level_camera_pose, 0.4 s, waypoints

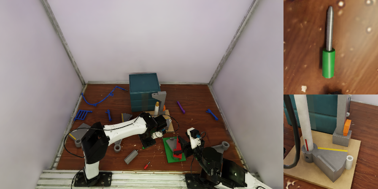R 224 684 284, -38 31 87, 92 1 40, 44. L 25 787 288, -3 100 -1, 39 0 -92, 40. Camera 874, 0 77 64, 100 0 0
R556671321462531587592501540044 L506697322497600499539500408040

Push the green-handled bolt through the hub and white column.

R556671321462530587592501540044 L507708323498600499536500407041
